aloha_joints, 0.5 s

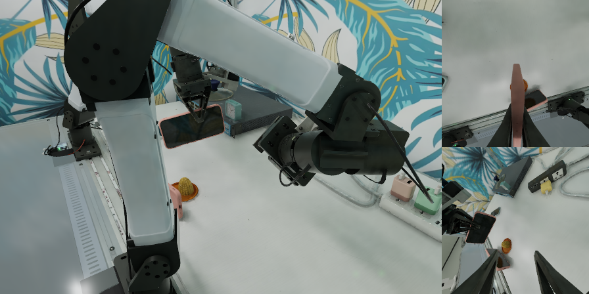R joints -24 85 61 -71 -62 -50, 275 -268 173, 31 82 -48, 49 -57 -66, 56. L joints -60 116 118 -80 -3 -46, 226 -62 182, 13 -15 -98, -23 -97 12, 12. Camera -59 -598 432, 48 74 -48, 84 -54 0
[-1.045, 2.032, 2.068, -1.403, -0.049, -0.809, 0.13, -0.427, 1.491, 1.063, -1.239, -1.074, -0.866, 0.60]

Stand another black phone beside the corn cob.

[-1.050, 2.021, 2.013, -1.517, -0.022, -0.761, 0.00, -0.429, 1.500, 1.069, -1.251, -1.074, -0.868, 0.48]
